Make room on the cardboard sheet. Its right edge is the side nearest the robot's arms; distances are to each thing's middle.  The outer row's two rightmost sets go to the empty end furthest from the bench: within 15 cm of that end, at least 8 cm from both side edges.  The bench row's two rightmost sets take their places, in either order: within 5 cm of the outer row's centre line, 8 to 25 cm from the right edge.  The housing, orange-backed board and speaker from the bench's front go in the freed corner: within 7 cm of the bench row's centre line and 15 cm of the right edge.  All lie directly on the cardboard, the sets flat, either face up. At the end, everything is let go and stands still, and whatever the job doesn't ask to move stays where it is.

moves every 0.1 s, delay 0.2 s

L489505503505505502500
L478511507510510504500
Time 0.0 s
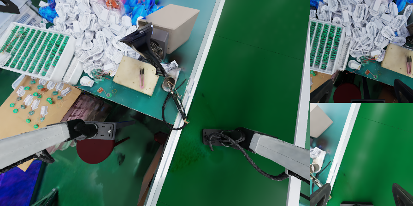C580 R589538297500589545600503494094 L413535307504589546600498496094

L468516504513510505495
L467511503515510505495
L470506503516511504500
L471505503515510504500
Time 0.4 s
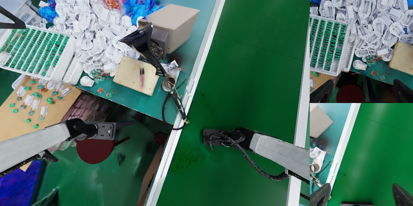C580 R589538297500589545600503494094 L404543306502588547600500495091

L471509502513508503500
L471511500512507503500
L479505501511506503500
L479504501511506503494
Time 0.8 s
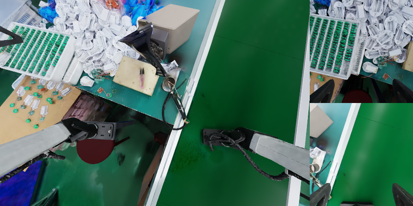C580 R589538297500589545600503494094 L392549304502585553600502494090

L476506500510505503494
L470512497510504503500
L477510499508504502500
L477513501507504502500
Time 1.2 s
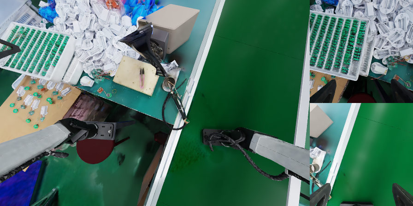C580 R589538297500589545600503494094 L383554301499582557600505495084

L475514501507504501500
L469519498507503501500
L475515499507503500500
L476515500507504501493
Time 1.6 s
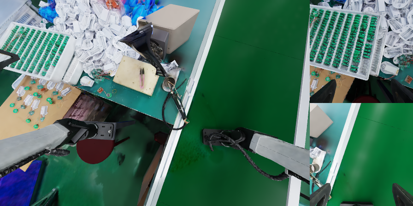C580 R589538297500589545600503494094 L373560299497580559600506497084

L474515500508504501493
L469519497508503500500
L477516498507503500500
L478516499507503500500
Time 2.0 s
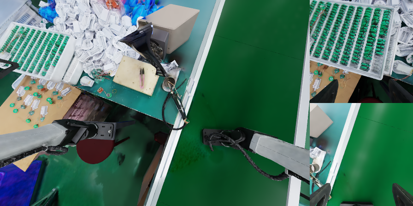C580 R589538297500589545600503494094 L364567296496579561600506499078

L477515499507503500500
L470520496507502499500
L477516498506502499500
L477514498507503500494
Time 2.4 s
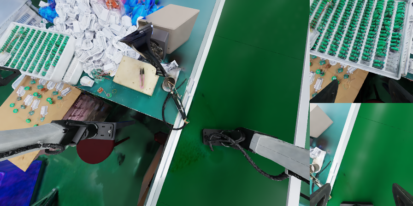C580 R589538297500589545600503494094 L355574293495578563600506500078

L474512499508503501494
L468516497509502500500
L474509499508502501500
L473506501509502502500
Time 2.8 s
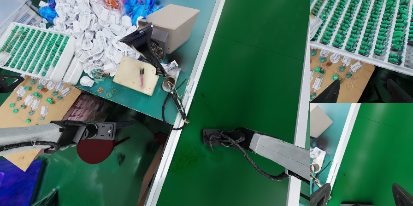C580 R589538297500589545600503494094 L347582290496577564600503502072

L470506501509502502500
L463512498509502501500
L473509499508502500500
L475509498507501500494
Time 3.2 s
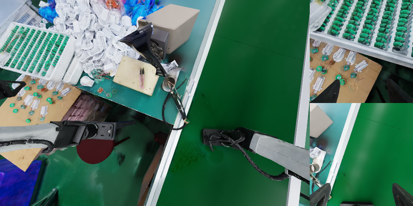C580 R589538297500589545600503494094 L338589288496575566600502504072

L474509498507501499494
L466515496508500499500
L474512496507500498500
L476513496507500498500
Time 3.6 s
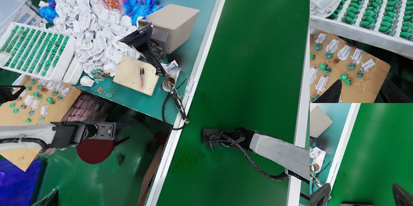C580 R589538297500589545600503494094 L330595286496574567600501505067

L473512498508501499500
L466515497508500500500
L475513497507500499500
L476514496508501499493
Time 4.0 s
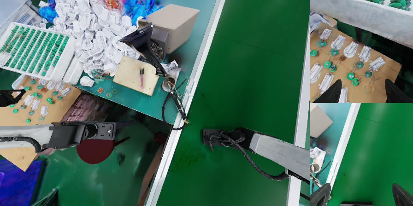C580 R589538297500589545600503494094 L320602283495573568600500508067

L473513498509502500493
L467517497509501500500
L468521494509501498500
L469522494509501498500
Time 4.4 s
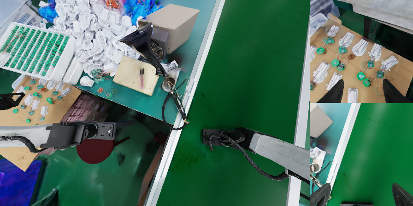C580 R589538297500589545600503494094 L310608281493571570600501509060

L471520495509501498500
L477519495509501496495
L482517496509501495495
L486516497509502494500
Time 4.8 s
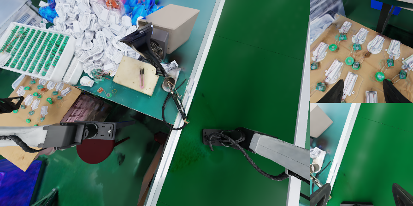C580 R589538297500589545600503494094 L297616278489568572599504511059

L493513498508502494500
L497511498507502494500
L501509499507501493500
L500508500507501494500
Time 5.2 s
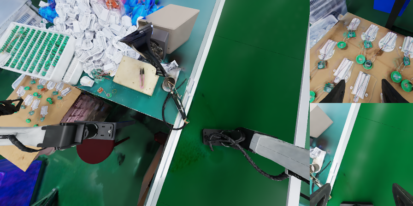C580 R589538297500589545600503494094 L288622276488566574599505511056

L502507499507501494500
L503508499507501493500
L503507499507501493500
L503508499507501494500
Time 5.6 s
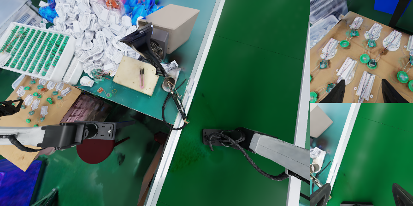C580 R589538297500589545600503494094 L285624276488565575599505511056

L505507499506501494500
L507506500506501494500
L508504501506502494500
L509503501506502494500
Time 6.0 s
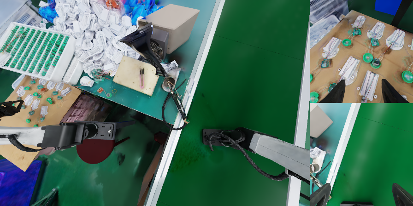C580 R589538297500589545600503494094 L283625275488564576599505512056

L509503501506501494500
L510503501506501494500
L510503501506501494500
L509504500505501494500
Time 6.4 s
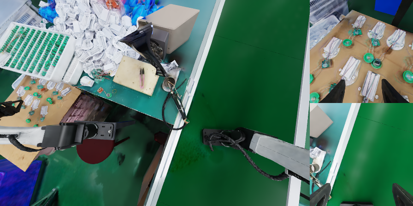C580 R589538297500589545600503494094 L283625275488564576599505511056

L507503500503501496500
L503500501
L501497502
L499496501
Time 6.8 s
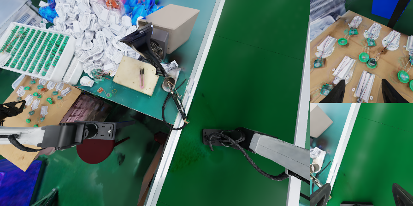C580 R589538297500589545600503494094 L285627275492561579599499511056

L499497501
L498498501
L498498501
L499498500
hold
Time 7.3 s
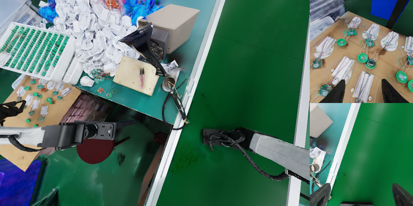C580 R589538297500589545600503494094 L286627275493561579599498510056

hold
L502506492
L504513483
L505523484
L507532486
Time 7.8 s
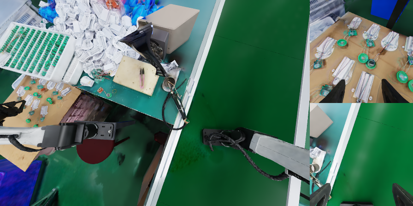C580 R589538297500589545600503494094 L285627275492561579600499510056

L509538492
L509537498
L507532503
L503525506
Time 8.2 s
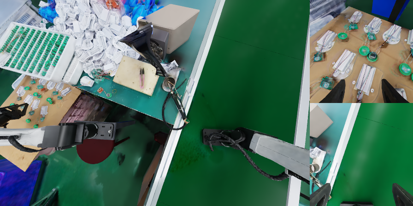C580 R589538297500589545600503494094 L286631271492561579599500510056

L502521508
L502520507
L502520509
L503519510
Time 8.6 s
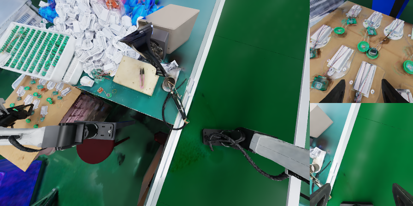C580 R589538297500589545600503494094 L286636271491561579599501510056

L503519511
L502517509
L502514506
L501512504
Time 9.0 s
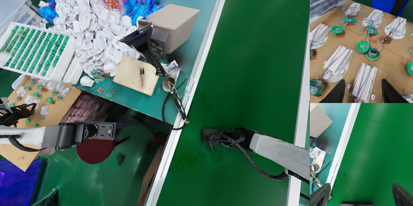C580 R589538297500589545600503494094 L286638273492561579600501510056

L501511503
L501511503
L501511503
L502510502
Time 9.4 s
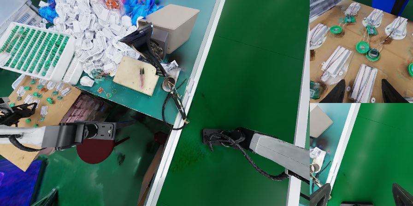C580 R589538297500589545600503494094 L286639273492561579599500510056

L501506502
hold
hold
hold
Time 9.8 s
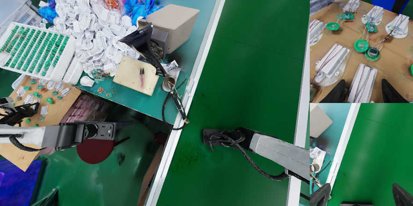C580 R589538297500589545600503494094 L287642274492561579599499511056

hold
hold
L501501499500500499460
L501500499500500500460
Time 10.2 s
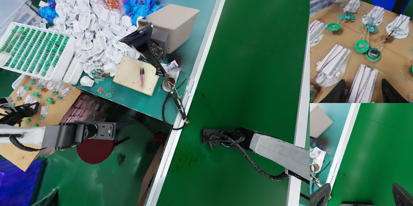C580 R589538297500589545600503494094 L287641274492561579599499511056

L500501499500500500464
L501501499499500500474
L501501499499500500475
L501501499499500500475
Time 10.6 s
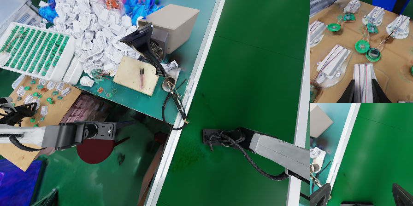C580 R589538297500589545600503494094 L287641274492560579599499511026

L501491494
L502481488
L503469479
L505457471
L502457473
L497459480
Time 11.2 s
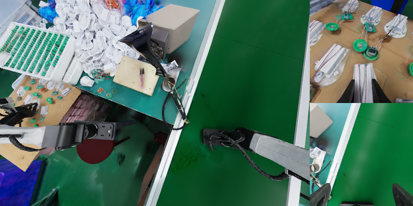C580 R589538297500589545600503494094 L288641273493560579599498510026

L494463491500501504490
L495468498500501503490
L495469498500501503490
L493469498500501504490
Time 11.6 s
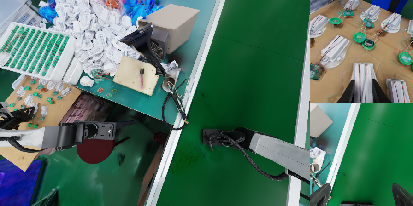C580 R589538297500589545600503494094 L289638267493561579599496512026

L492470499500501505490
L492475500500501505490
L494485500500500503490
L498496500
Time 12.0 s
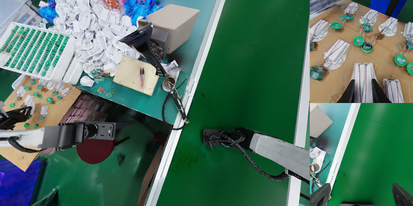C580 R589538297500589545600503494094 L289633267494561579599497511026

L500503500
L501505500
L501504500
L500504500
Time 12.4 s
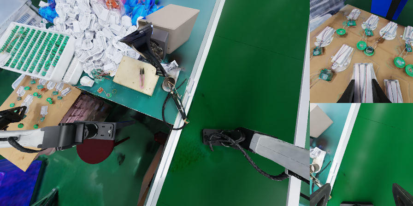C580 R589538297500589545600503494094 L288630267492561579599499510026

L500504500
L500504500
L500504500
L500504500
L501504500
L501505500
L501505500
L501505500
L486490496500494504490
L471474492500488508490
L470474488500484507490
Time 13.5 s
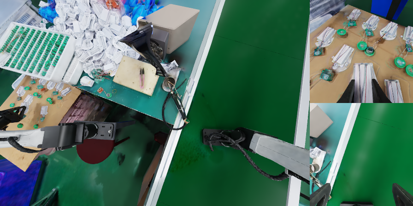C580 R589538297500589545600503494094 L287629267492561579599500511026

L470469485500483507490
L469467481500483508490
L470470479500482508490
L472475477499481507490
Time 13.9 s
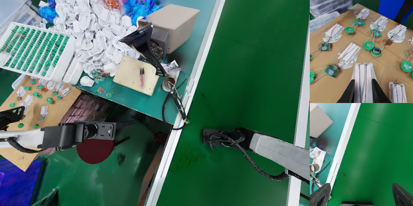C580 R589538297500589545600503494094 L284629265483561578597498523026

L473478477499481506490
L471477477499480507490
L470475477499479507490
L469474474499478507490
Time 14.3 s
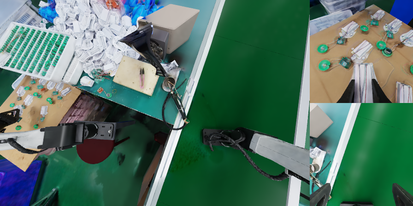C580 R589538297500589545600503494094 L280628260471561574592497539026

L467473472499476508490
L466477469499474507490
L467481467498472506490
L467483465498470506490
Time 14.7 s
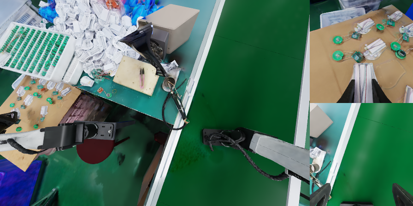C580 R589538297500589545600503494094 L276629255459562567583495556026

L468484464498469506490
L468480464498470507490
L467476464497471508490
L467473466497473509490
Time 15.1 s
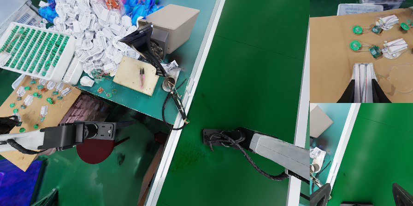C580 R589538297500589545600503494094 L272633249447565554566493575026

L469474468497475509490
L468474469497475509490
L466475468497474509490
L463475467497472509490
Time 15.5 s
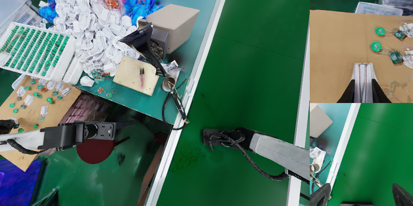C580 R589538297500589545600503494094 L266633242437567539547494588026

L460475466496471510490
L462480465496470510490
L467492465496469507490
L471506466497469505490
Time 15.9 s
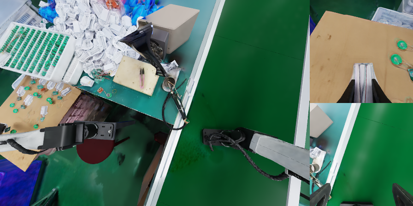C580 R589538297500589545600503494094 L259628233428566521525496597026

L474514468497469503490
L480522471498472502490
L485525474498477501490
L490525478498481501490
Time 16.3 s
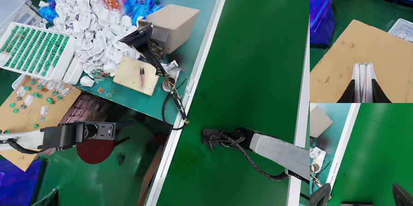C580 R589538297500589545600503494094 L249628226422563501500498600026

L494518483497486501490
L496515487497490502490
L496511491497493503490
L494509492497494504490
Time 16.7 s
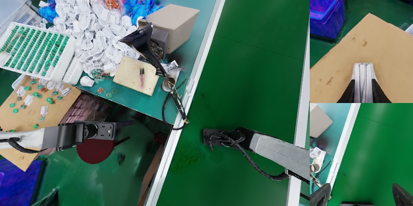C580 R589538297500589545600503494094 L247636221424565490485499599026

L495509493497495503490
L495509493497495503490
L496509493497496503490
L496509493497496504490
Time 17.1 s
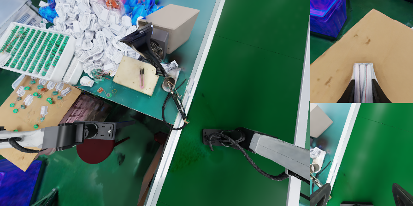C580 R589538297500589545600503494094 L246639220425565488483499599026

L496508494497496503490
L496505493497496504490
L497505494497496503490
L499505494497496503490
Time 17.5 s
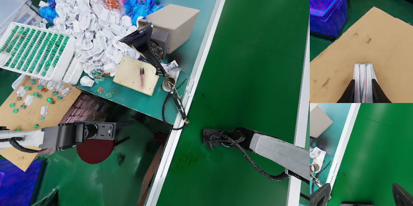C580 R589538297500589545600503494094 L246641220425564488483499598026

L499505494497496503490
L499505494497496503490
L499505494497496503490
L499505495498496502490
L500504496498497502490
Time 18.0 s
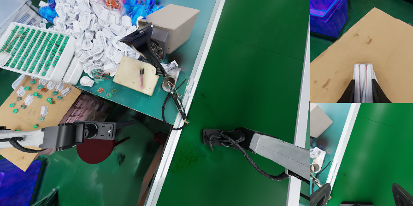C580 R589538297500589545600503494094 L245641220424564487482499598026

L500504498
L501504498
L501503499
L502503500
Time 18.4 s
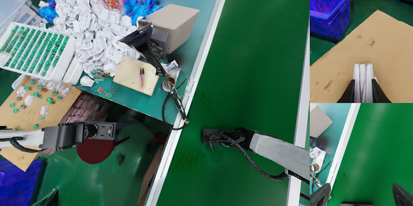C580 R589538297500589545600503494094 L245641219423561483479501598026

L502503500
L502503500
L502503500
L502503500
L502503500
L502503500
L502503500
L502503500
L502503500500500498517
L502503501500501498517
L502502501500501499515
L499497500
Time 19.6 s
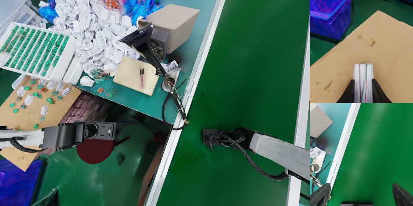C580 R589538297500589545600503494094 L245642219423562483479501598034

L498496501
L498496501
L496475501500501502500
L493454500500500504500
L498432504501498502500
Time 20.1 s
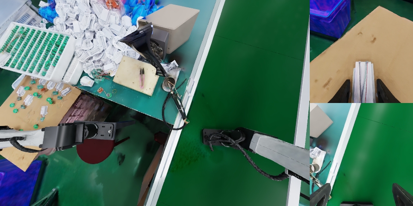C580 R589538297500589545600503494094 L246643219424562483479501598041

L500410507501495502500
L494411505501495505500
L485419504500496509500
L497439511501490506500
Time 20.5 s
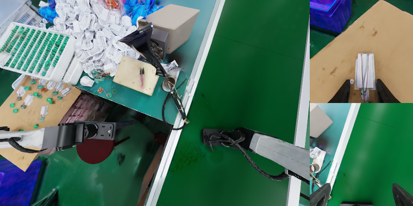C580 R589538297500589545600503494094 L250638219429568482477502597041

L515461516502483498500
L523475518503481495500
L519475518503482496500
L515475512502483498500
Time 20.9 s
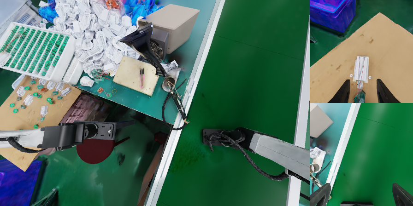C580 R589538297500589545600503494094 L253631223432570477469501595041

L515477505502483498500
L520474508503479497505
L525471512504476496505
L527467516505474496500
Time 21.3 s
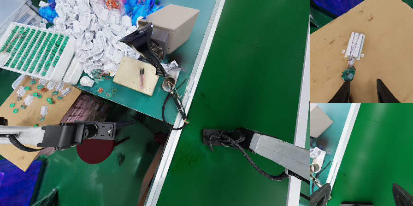C580 R589538297500589545600503494094 L261636230443577471457503590042

L526463522505474497500
L522458523506474499500
L520456520506473500500
L523460517506472499500
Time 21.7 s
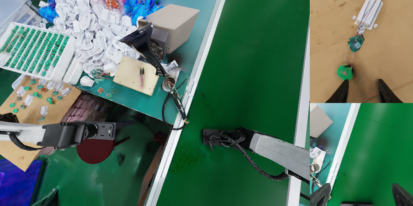C580 R589538297500589545600503494094 L272640236461585464439505579045

L526465517506471498500
L530472520507471497500
L534479522507471495500
L538488524508471494500
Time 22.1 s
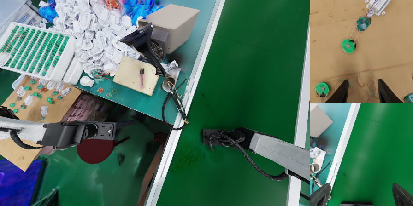C580 R589538297500589545600503494094 L278635243472588463421501562045

L540494525510471493500
L541500526510471492505
L541502526511471492505
L530499518508478494500
